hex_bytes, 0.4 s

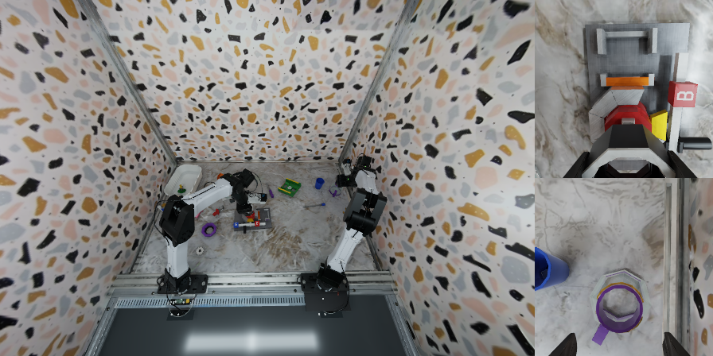R 433 782 615, -2 87 49, 100 0 5, 65. L -89 798 455, 24 97 3, 10 1 -99, 58. Camera 898, 1 77 64, 100 -1 0

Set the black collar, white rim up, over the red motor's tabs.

7EC7F580E80C7EA80D4F1814807870800800800D2E
